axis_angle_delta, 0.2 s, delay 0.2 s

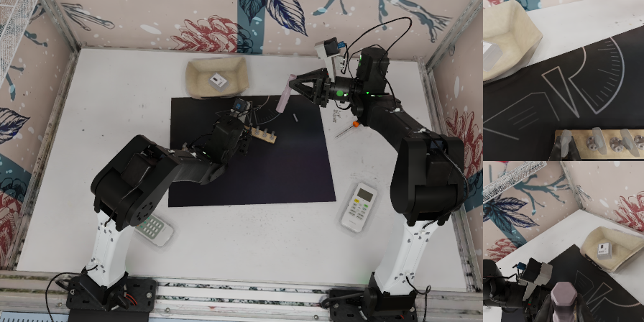R 500 -103 190, 22 96 -15, 84 -26 -47, 19. L 461 26 28, 80 -29 -53, -35 -94 -1, 5. Camera -41 17 891, 42 0 -91, 5 -100 2

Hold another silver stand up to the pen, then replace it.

right position: 0.0 0.0 0.0; gripper: 0.7
left position: 0.2 -0.3 0.0; rotation: -0.74 -0.64 -0.20 1.9; gripper: 0.2
